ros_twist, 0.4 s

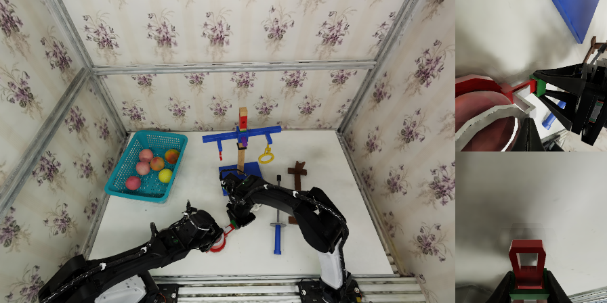R 238 1 32, -15 22 -96, -80 -59 -1, 34. L 192 60 80, 42 -55 -72, 43 -58 69, 0. Camera -113 27 923, 63 0 -78, -2 -100 -1

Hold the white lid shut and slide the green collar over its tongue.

right_twist: {linear: {x: -0.020, y: 0.021, z: 0.000}, angular: {x: -0.01, y: 0.00, z: 0.01}}
right_gripper: {position: 0.028}
left_twist: {linear: {x: 0.001, y: 0.001, z: 0.000}, angular: {x: 0.01, y: 0.00, z: 0.00}}
left_gripper: {position: 0.000}
